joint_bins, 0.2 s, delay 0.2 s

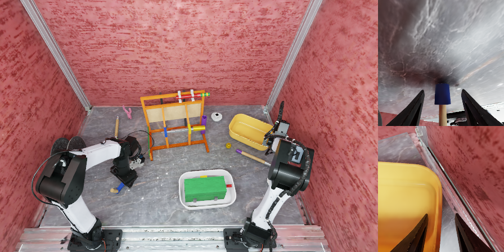R joints -24 111 64 -2 5 3, 436 -514 54, 56 -36 -75, -49 -87 5, 48. L joints -19 101 59 -59 -3 19, 237 234 24, -16 12 -98, -63 -78 1, 66. Camera -131 -60 883, 63 -1 -77, -1 -100 0

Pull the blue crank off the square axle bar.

130 114 131 113 127 130 134 121 133 151 117 136 129 182
